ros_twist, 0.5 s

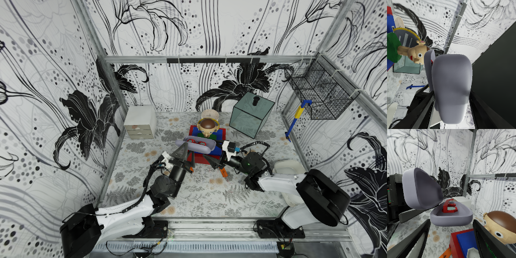R 265 16 272, 41 89 19, 90 -43 8, 80. L 245 107 305, 89 -37 26, -11 38 92, 55. Camera -137 80 901, 63 1 -77, 0 -100 -1

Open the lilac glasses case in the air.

right_twist: {linear: {x: -0.014, y: -0.029, z: -0.007}, angular: {x: 0.00, y: 0.00, z: 0.00}}
right_gripper: {position: 0.080}
left_twist: {linear: {x: 0.000, y: 0.001, z: -0.001}, angular: {x: -0.01, y: 0.01, z: 0.00}}
left_gripper: {position: 0.040}
